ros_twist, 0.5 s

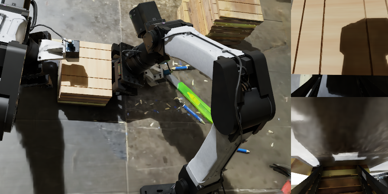R 306 -86 16, -2 38 -93, -100 7 5, 80. L 323 67 27, -3 -57 -82, -100 9 -3, 77. Camera -122 200 972, 35 -34 -87, -13 -94 31

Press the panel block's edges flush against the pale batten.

right_twist: {linear: {x: 0.001, y: 0.028, z: 0.010}, angular: {x: 0.04, y: -0.03, z: 0.06}}
right_gripper: {position: 0.080}
left_twist: {linear: {x: 0.000, y: -0.039, z: 0.011}, angular: {x: -0.06, y: -0.02, z: -0.06}}
left_gripper: {position: 0.078}
